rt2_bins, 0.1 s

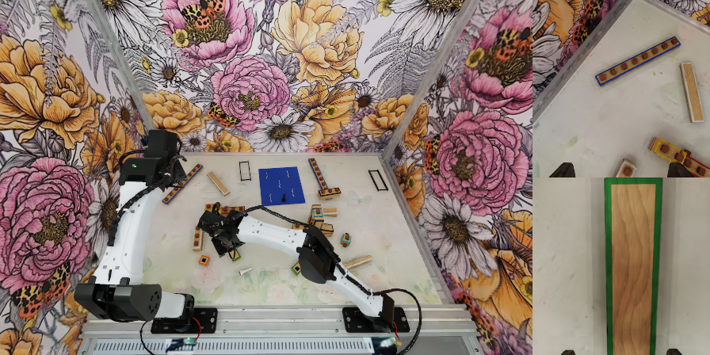R 238 188 36, 21 17 -96, 54 -84 -3, 54. L 337 356 316, 57 35 -74, 55 -83 3, 55. Camera -124 54 866, 64 -1 -77, -1 -100 1

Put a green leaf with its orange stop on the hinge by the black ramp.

0 128 128 126 128 128 128 105 128 128 128 127 129 128 103
